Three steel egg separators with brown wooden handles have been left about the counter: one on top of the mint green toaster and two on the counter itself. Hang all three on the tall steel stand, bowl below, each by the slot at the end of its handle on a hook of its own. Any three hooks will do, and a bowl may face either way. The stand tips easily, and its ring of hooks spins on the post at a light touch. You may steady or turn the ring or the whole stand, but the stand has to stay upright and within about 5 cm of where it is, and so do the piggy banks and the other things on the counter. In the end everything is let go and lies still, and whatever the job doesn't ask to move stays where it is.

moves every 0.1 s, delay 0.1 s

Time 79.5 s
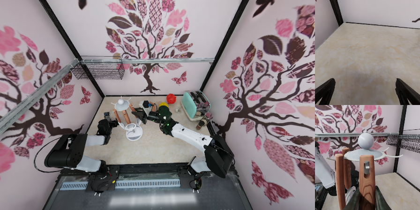C551 R461612333404488526526501597022 L400681362481535592598500520095

R500503499
R500504499
R500505499
R500505498
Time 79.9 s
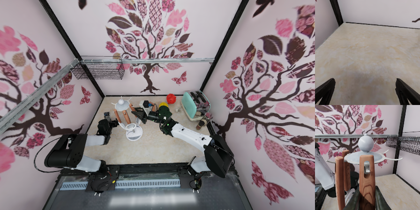C551 R461611333405486526526500596022 L400681362481535592598500520095

R500505499
R500504499
R499503499
R499503499
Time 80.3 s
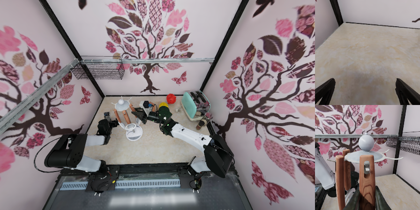C551 R461612333405486526526500596022 L400681362481535592598500520095

R499503499499499498521
R500503499499499499521
R500503499499499499518
R500502500
hold
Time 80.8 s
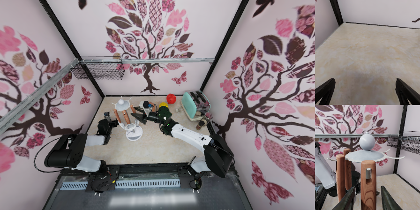C551 R461612332404486525526500597042 L400681362481535592598500520095

hold
hold
hold
R513500498
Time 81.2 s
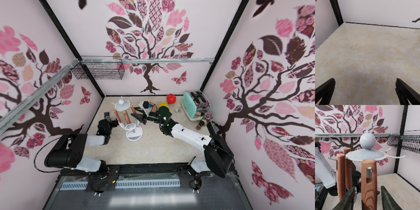C551 R461613332404487525525500597042 L400681362481535592598500520095

R524500496
R530498493
R525489494
R521486493502500502500
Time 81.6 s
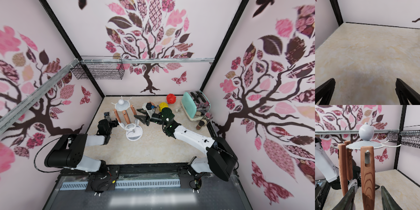C551 R466616331404489526526502597042 L400681362481535592598500520095

R517491494
R518495495
R517495496
R514494496
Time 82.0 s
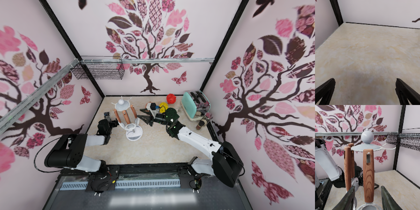C551 R471614330404489525525501597042 L400681362481535592598500520095

R513494496
R512494496
R513494496
R512494497
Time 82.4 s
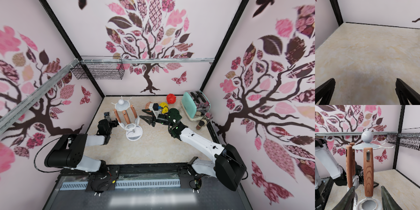C551 R474614329404489525525501597042 L400681362481535592598500520095

R509494497
R506495498
R504495498
R504495499
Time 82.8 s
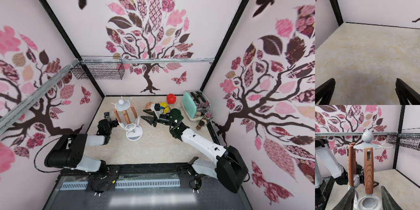C551 R476614328404489525525501597042 L400681362481535592598500520095

R504494499
R504494499
R504495499
R503496500
hold
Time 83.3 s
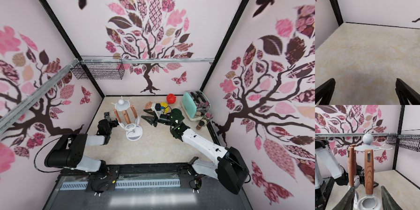C551 R477613328404488525525501597042 L400681362481535592598500520095

hold
hold
hold
hold
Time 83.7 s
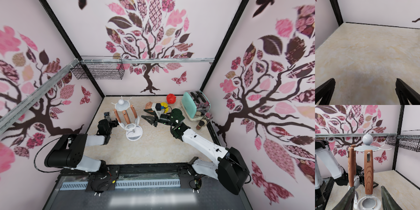C551 R477612328404487525525501597042 L400681362481535592598500520095

hold
hold
hold
hold
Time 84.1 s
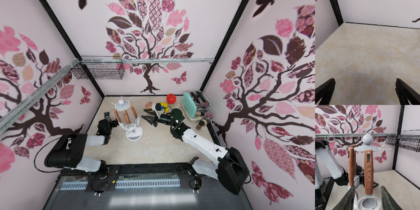C551 R477612328404487525525501597042 L400681362481535592598500520095

hold
hold
hold
hold
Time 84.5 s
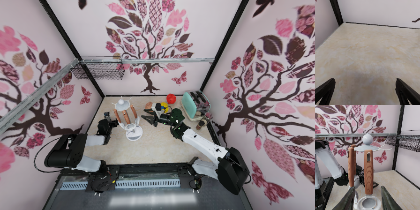C551 R477612328404487525525501597042 L400681362481535592598500520095

done
